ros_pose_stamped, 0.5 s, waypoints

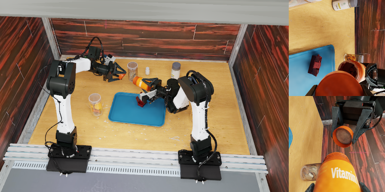R 351 -28 155, 52 86 -4, 12 -3 99, 54. L 400 96 172, 18 -87 -45, -7 -47 88, 53. Camera -606 -72 1093, 68 3 -73, 5 -100 1
right_pose: {position: {x: 0.3511, y: -0.0276, z: 0.1552}, orientation: {x: 0.232, y: 0.682, z: 0.678, w: 0.147}}
right_gripper: {position: 0.0540}
left_pose: {position: {x: 0.4004, y: 0.0956, z: 0.1719}, orientation: {x: 0.852, y: 0.018, z: 0.095, w: 0.515}}
left_gripper: {position: 0.0526}

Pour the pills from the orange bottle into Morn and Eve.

right_pose: {position: {x: 0.3014, y: -0.0619, z: 0.1194}, orientation: {x: 0.279, y: 0.700, z: 0.630, w: 0.189}}
right_gripper: {position: 0.0430}
left_pose: {position: {x: 0.3820, y: 0.0867, z: 0.1525}, orientation: {x: 0.889, y: -0.121, z: 0.152, w: 0.414}}
left_gripper: {position: 0.0423}
